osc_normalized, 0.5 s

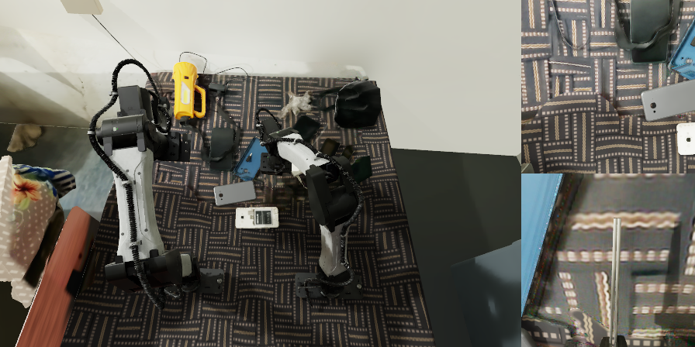R 368 -36 55, 15 3 -99, -1 -100 -3, 3. L 274 250 312, 46 -2 -89, 0 -100 2, 94. Camera -132 13 932, 49 0 -87, 4 -100 2

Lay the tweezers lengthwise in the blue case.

[0.265, 0.358, -0.006, 0.039, -0.029, -0.513, 1.00, 0.000, 0.000, 0.000, 0.000, 0.000, 0.000, -1.00]
